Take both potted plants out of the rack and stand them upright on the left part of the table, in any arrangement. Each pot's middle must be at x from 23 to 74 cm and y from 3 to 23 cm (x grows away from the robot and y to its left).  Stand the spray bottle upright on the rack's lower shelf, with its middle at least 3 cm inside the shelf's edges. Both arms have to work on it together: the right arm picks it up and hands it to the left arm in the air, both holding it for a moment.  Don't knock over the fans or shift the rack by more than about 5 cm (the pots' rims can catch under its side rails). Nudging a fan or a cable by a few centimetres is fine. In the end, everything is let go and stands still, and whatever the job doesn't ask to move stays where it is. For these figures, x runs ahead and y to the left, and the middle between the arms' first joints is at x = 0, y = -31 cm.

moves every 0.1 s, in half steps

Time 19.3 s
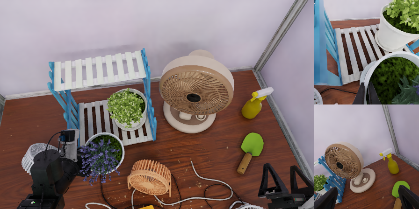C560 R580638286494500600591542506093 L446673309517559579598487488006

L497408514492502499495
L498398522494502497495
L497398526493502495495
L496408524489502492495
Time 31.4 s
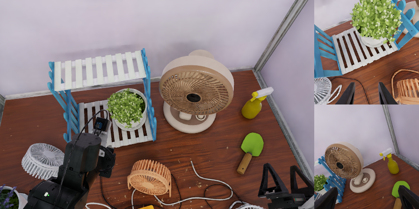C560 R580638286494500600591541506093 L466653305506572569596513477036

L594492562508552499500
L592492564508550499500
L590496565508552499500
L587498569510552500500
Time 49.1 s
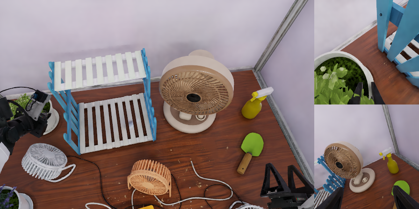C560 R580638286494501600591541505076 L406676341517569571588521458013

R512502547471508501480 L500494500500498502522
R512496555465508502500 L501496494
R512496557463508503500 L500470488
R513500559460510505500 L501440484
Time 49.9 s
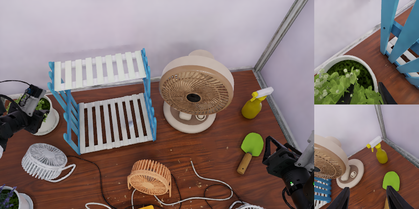C560 R585640304504538592590538480057 L404668342517568571588521459035

R516500548471512503500 L527392444503506484500
R515512550465512502500 L542396426507510475500
R517508542469512500500 L549418424505510472500
R522508545472516499500 L564440426506512469500
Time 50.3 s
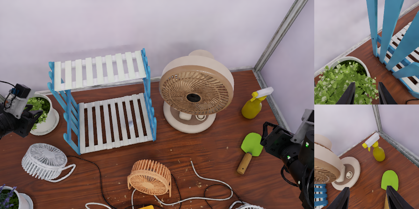C560 R585641313507552585589535472057 L407656335524563574588518456035

R525512543472518497500 L579456433508514467500
R528512546472520497500 L586464441508514467500
R530514546472522495500 L592454452513514472500
R530514544475522493500 L594444462518514477500
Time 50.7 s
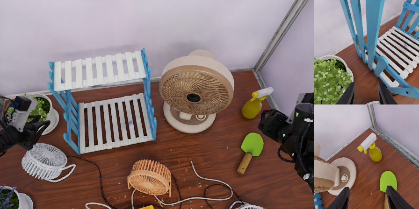C560 R587643323513564576587529461057 L417655325538556574587505451035

R532516547475524491500 L606444465518516479500
R527514529481520492500 L588448476515514483500
R529516532483520491500 L587452479515512484500
R530516534484522489500 L588458477515510484500
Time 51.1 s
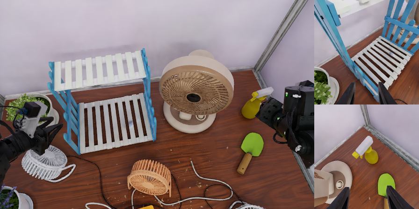C560 R590646331520570569585522452057 L429652321547547575584503445035

R533514551484524487500 L601464470513512484500
R528514538486522489500 L584460477513510486500
R530518536486522487500 L581456480515510486500
R532518538488524486500 L581458480515508486500
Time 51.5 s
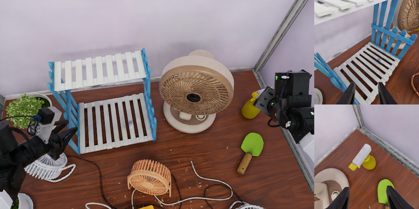C560 R593648340529573562582516444057 L441651318554540574580501441035

R533520551489526482500 L596464473513512486500
R528520536489522484500 L579462478512510488500
R529522530491522482500 L577462480514508488500
R529516530493524482500 L577464478514508488500
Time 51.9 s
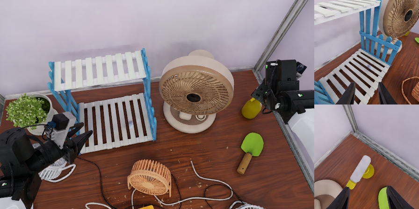C560 R596651348538573557577509437057 L454650315561533572576501435035

R527514540495524481500 L593468470514510488500
R523516531495520483500 L573466477512506490500
R519518518495518485500 L569464480514504490500
R518512511495516485500 L569466480516502491500
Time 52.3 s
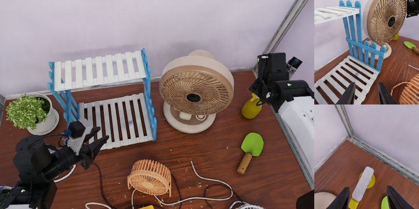C560 R599654354547571553572504431057 L466649312568526569571501430035

R519508518497516485500 L584470475516506489500
R516508513496514487500 L567472480514502490500
R512510502496510489500 L564468483516502491500
R509508494496508491500 L566470482518502491500
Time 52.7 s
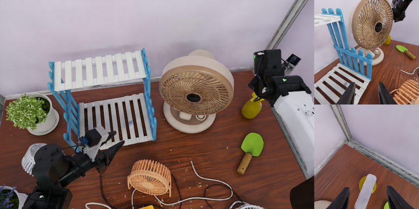C560 R600654357551569551570502428057 L478649308573519566567504426035

R508504491495506493500 L582474476518504489500
R507504493495506493500 L564478481514502490500
R505504493495506493500 L555482486512500492500
R505504493497506493500 L547490490510498492500
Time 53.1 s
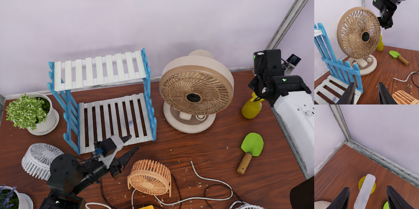C560 R600654357551569551569502428057 L488646304577511563562508422035

R505504495497504493500 L551500489505500493500
R505506495497504493500 L547506488503500494500
R505506495497504493500 L534504494501498494500
R505504495497504493500 L525502496501496494500
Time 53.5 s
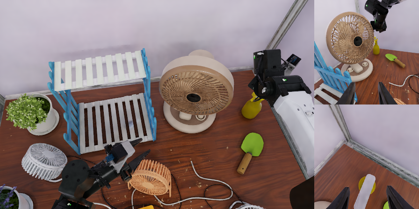C560 R600654357552569551569502428057 L496646302580505560559511420035

R505504495497504493500 L523504498499496496500
R505506495497504493500 L523506498499496496500
R505506495495504493500 L523506496
R505506495497504493500 L521508496496496497500
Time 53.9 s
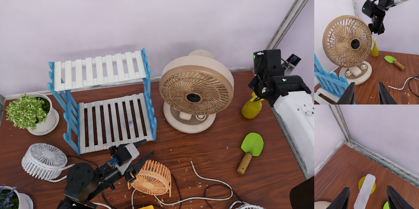C560 R600654357552569551569502428057 L499646301581502559558513420035

R505506495497504493500 L521508496496496497500
R505506495497504493500 L519508497
R505506495497504493500 L514510501494496497500
R505506495495504493500 L510510502494496499500
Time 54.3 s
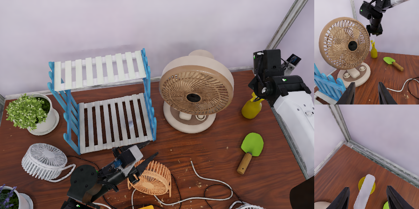C560 R600654357552568551569501428057 L501646300581501558558514420035

R505506495497504495500 L506510503492494499500
R503508494 L506508503492494499500
R503508496 L506508503492494499500
R503508496 L506508501492494499500
R503508496 L506508501492496499500
R503508496 L506508501492496499500
R503508496 L506510501492496499500
R503508496 L506510501492496499500
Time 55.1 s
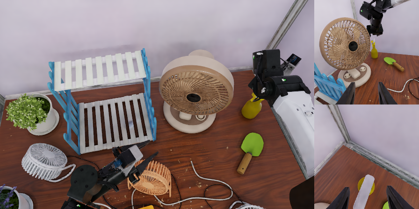C560 R600654357553568551569500427057 L501645300581500559558515420035

R503508496 L506510501492496499500
R503508496 L506510501490496498500
R501508496 L506510501490496500500
R500504498 L506512501490496500500
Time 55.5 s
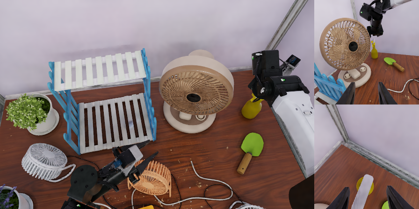C560 R601655356554568549568499427057 L501645300581500559558515420035

L506512501490496500500
L506512501490496500500
L506512501490496500500
R503514505 L506512501490496500500
R505524507 L504510501492496501500
R506532509 L502508502492496499500
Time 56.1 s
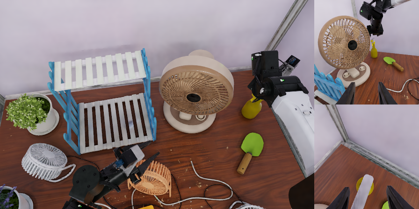C560 R601656357554568549568499427057 L502646300581502559559513420035

R508534510 L500504502
R508528512
R508522512
R506520511502496500500
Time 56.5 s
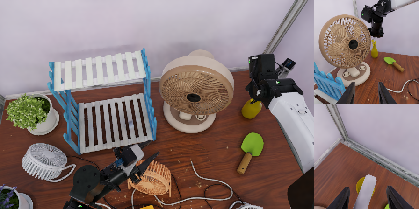C560 R601660358554568549568499427057 L502646300580502560559511420035

R506522509
R508524510
R508518510
R509514508
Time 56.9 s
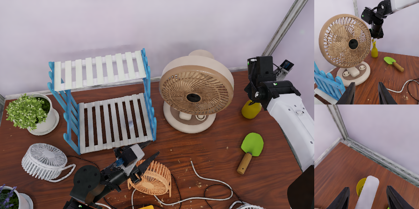C560 R601662358554568549568498427057 L502647300580502560560511421035

R507512505
R508510503
R508510503
R508510503
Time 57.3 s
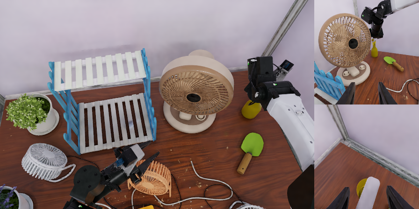C560 R601663359554568550568499427057 L502647300580502560560511421035

R506510503
R506510501
R506510501
R506510501
R506508503
R506508503
R504506503
R502506502
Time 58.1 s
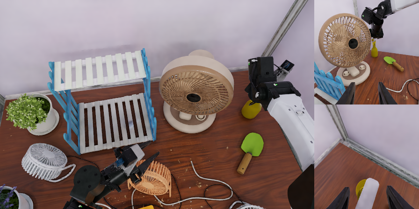C560 R602663359555567550568498427057 L502647300580502560560511421035

R502508502
R502506502
R502508502
R502506502
R502508502
R502506502
R502506502
R502506502
R502506502500498502460 L500500500502500500540
R502508502500498502460 L500498500502500500540
R502508500500498502463 L500498500502500500539
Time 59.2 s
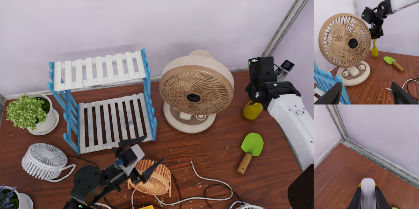C560 R602663359555567550569499427018 L502647300580502560560510420079

R500508500498498502482 L500498500502500500518
R500506500498498502483 L500498500502500500510
R500508498498498502483
R500508500498498502483
R500508500
R497478495
R493448493497496504490
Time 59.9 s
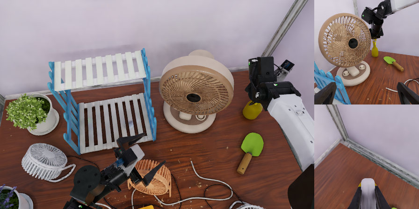C560 R602663359555567550569498427018 L502647300580502560560510420092

R493448493
R475442479500486502490
R459450458498476502490
R448444442498470502490
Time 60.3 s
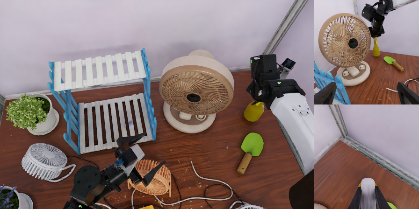C560 R600660355552570549572494431018 L502647300580502560560511420092

R436424437504466503490
R428414440509464504490
R428422440509462504490
R448444460508472503490
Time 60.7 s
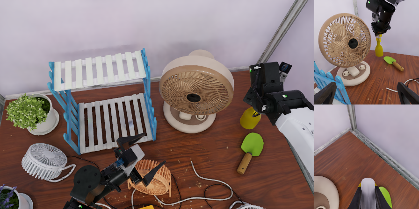C560 R592653346544571555581494442018 L502647300580502560560511421092

R448448462508470503490
R445450457508468503490
R434446441506464503490
R445442457509472504490
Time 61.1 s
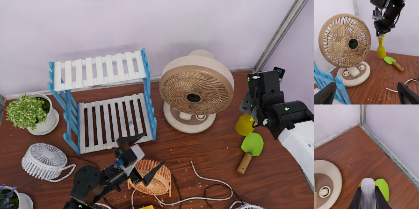C560 R583649338535571560589494455018 L502647300580502560560511421092

R444440459509472506490
R442450453507470505490
R432454441504464503490
R420448437506460503490
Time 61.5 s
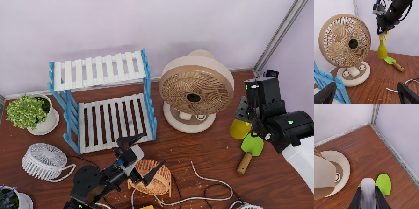C560 R574644332526571566595495468018 L502647300580502560560511421092

R419444440507460505490
R423446443507462505490
R420452447505462505490
R418454450505462505490
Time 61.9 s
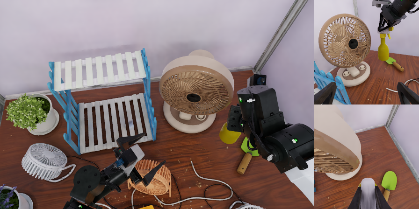C560 R562638325512570570599496486018 L502647300580502560560511421092

R415454452507462505490
R414450458509462506490
R414442462513462506490
R411438465513462508490
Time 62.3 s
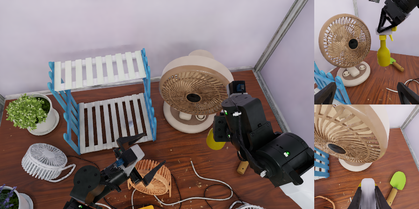C560 R548637319500570571600495505018 L502647300580502560560511421092

R437438476512474510490
R435432480516474511490
R428436483516472511490
R412438482516466511490
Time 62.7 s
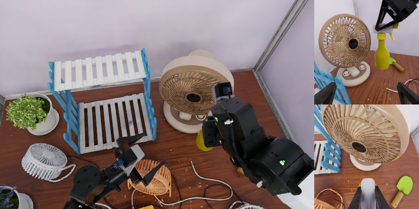C560 R539633316490568572598496518018 L502647300580502560560511421092

R427440487514472513490
R432444494514476513490
R436450496514478511490
R434450496514476511490
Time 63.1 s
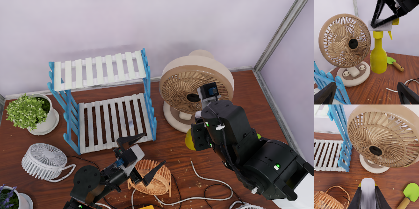C560 R531630315482566573596496527018 L502647300580502560560511421092

R436450494514478513490
R452450497514482513490
R458450498512486512490
R462452499512486512490
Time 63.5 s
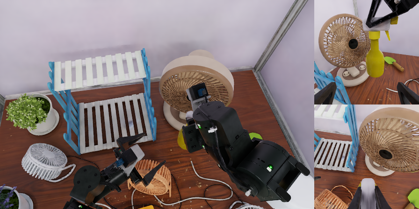C560 R524629314476565572594496534018 L502647300580502560560511421092

R462452499512486512490
R464456495510486512490
R462454495510486512490
R462452497512488514490
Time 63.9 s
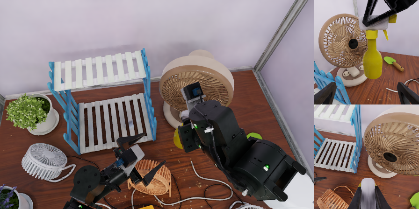C560 R521628314474564572593496537018 L502647300580502560560511421092

R466454496510488514490
R472458497510490512490
R478458498510492512490
R480458498510492512490
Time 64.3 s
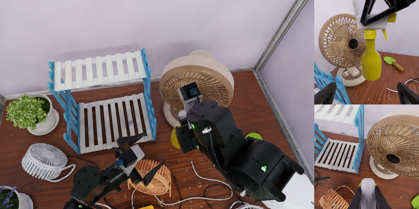C560 R520627314472564572592496539018 L502647300580502560560511421092

R482458499510494512490
R482460499510494512490
R482460499510494512490
R482460499510494512490
R482460499508494512490
R482460499508494512490
R486462499508494512490
R488470500506496509490
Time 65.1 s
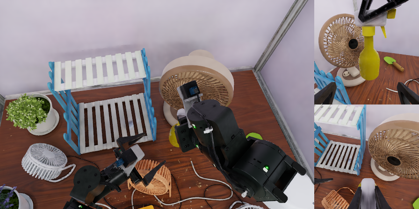C560 R518625314470562572592498540018 L502647300580502560560511421092

R488474498507496507490
R490474498507496507490
R490474498507496507490
R490476498505496507490
R492476499505496507490
R492476499505496507490
R492476499505496507490
R492476499505496507490
R492476499505496507490
R492476499505498507490
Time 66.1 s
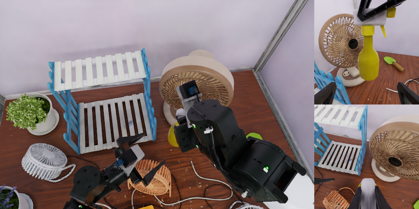C560 R518625314468561572591498541018 L502647300580502560560511421092

R494478499505498507490
R496486499503498505490
R498490498
R498492498
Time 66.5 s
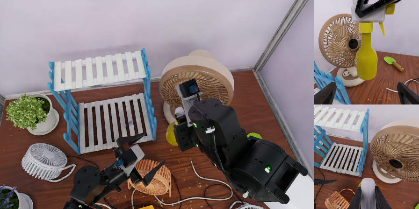C560 R517623314467560573591499542018 L502647300580502560560511421092

R500492498
R500492498
R500492498
R500492498
R500492498
R500492498
R502492498
R502492498
R502494498
R502494498 L518502513
R502494498 L537502529
R503494496 L556504547500500498500
R503494496 L559504556
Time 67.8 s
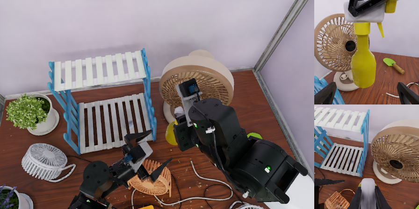C560 R517623314466560573591499542018 L508647303581502559559511420092

R502494498 L538504546
R503494496 L531502540
R503494496 L528500536500498498500
R503494496 L530504536
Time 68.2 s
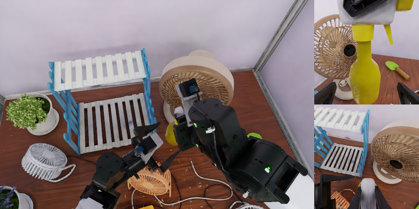C560 R517623314466560573591499542018 L513647309580500559559512420092

R502494498 L527510531
R503494496 L518510524
R503494496 L516508521
R502494498 L516508521
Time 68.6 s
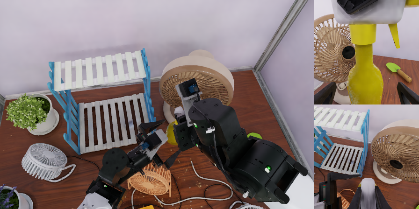C560 R517623314466560573591499542018 L516647311580499559559513420092

R502494498 L518510522
R502494498 L518512522
R503494496 L518514522494500499500
R503494496 L515514519494500499500
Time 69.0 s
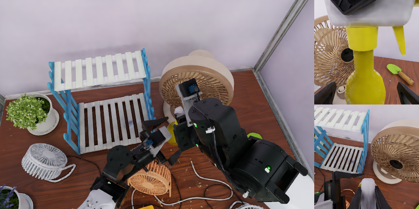C560 R517623314466560573591499542018 L519647313581499559559513420092

R502494498 L509514516494500499500
R502494498 L506512511494498499500
R503494496 L504508511
R502494498 L504506511
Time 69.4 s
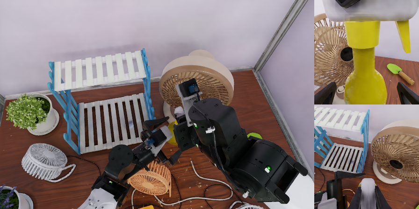C560 R517623314466560573591499542018 L519647313580499560559513420092

R502494498 L504508511
R503494496 L504508511
R502494498 L504508511
R502494498 L504508509
R503494496 L504508509
R502494498 L504506509
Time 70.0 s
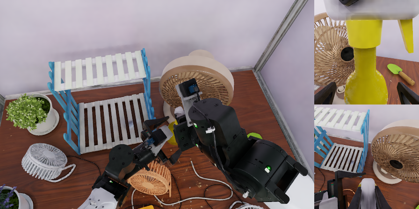C560 R517623314466560573591499542018 L519648314580499560559512420092

R502494498 L505506507
R502494498 L505506507
R502494498 L503508507
R502494498 L503508507
R502494498 L503508507
R502494498 L503508507
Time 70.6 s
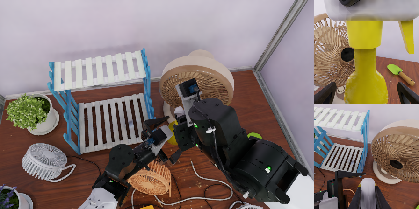C560 R517623314466560573591500542018 L519647314580499560560512421092

R502496498 L503508507
L503508505
L501506504
hold
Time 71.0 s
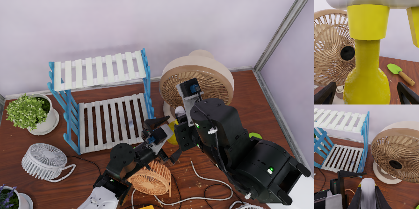C560 R517622314466559573591500542018 L519648315580500560560511420092

hold
hold
L500500500500500500460
L500500500500500500460
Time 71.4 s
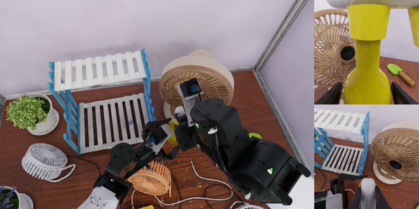C560 R517622314466559573591500542018 L519648315580500560560510420066

L500500500500500500460
L500500500500500500460
L500500500500500500460
L500500500500500500460
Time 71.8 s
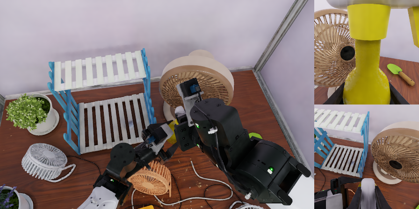C560 R517622314466559573591500542018 L519648315580500560560510420057

L500500500500500500460
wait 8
R500502498500502500528
R500502498500502500528
R510484479500502500523
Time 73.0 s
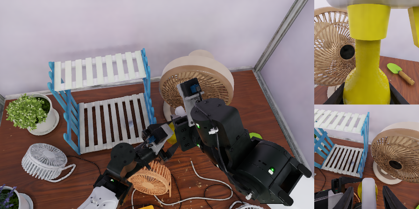C560 R517621313466559573591500542045 L520649315580501560559510420057

R519470461 L500494500
R529450452 L500490500
R539432454 L500490500
R536440468 L500490500
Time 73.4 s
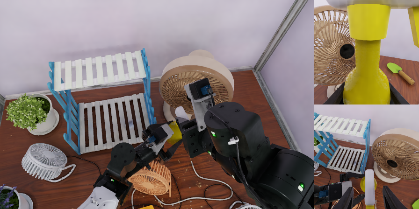C560 R519613308463557574590501544045 L520649315580501560559510420057

R537452476497504495500 L474490495494500501490
R536464480494504491500 L447488490483498503490
R531474487492502490500 L419490489475494505490
R522486492492502490500 L399482485471492505490
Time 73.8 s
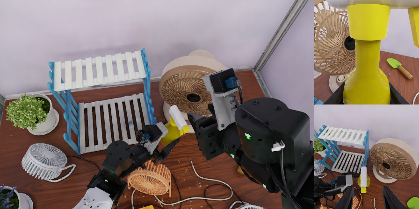C560 R524600304462553576590503544045 L515652315579508561561505421057

R514512499488502488500 L403480484473492503490
R506532503486500485500 L412502490475490504490
R501534506488500488500 L418528493475488504490
R499532508490500490500 L416544501475486504490
